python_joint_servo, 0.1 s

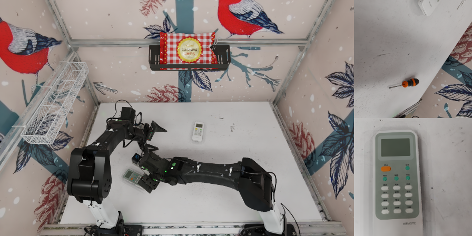R joints 69 121 94 -27 6 6, 213 194 97, 31 51 -80, 87 -50 1, 85. L joints -4 100 70 -40 53 -50, 359 142 151, 15 -81 -57, 50 -43 75, 93. Camera -126 70 885, 64 -1 -77, -1 -100 0
right.servo_j([1.205, 2.114, 1.637, -0.466, 0.103, 0.109])
right.gripper.move(0.085)
left.servo_j([-0.077, 1.746, 1.229, -0.691, 0.926, -0.871])
left.gripper.move(0.093)

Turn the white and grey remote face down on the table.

right.servo_j([1.212, 2.126, 1.661, -0.518, 0.068, 0.078])
left.servo_j([-0.093, 1.819, 1.288, -0.748, 1.108, -0.915])
left.gripper.move(0.088)
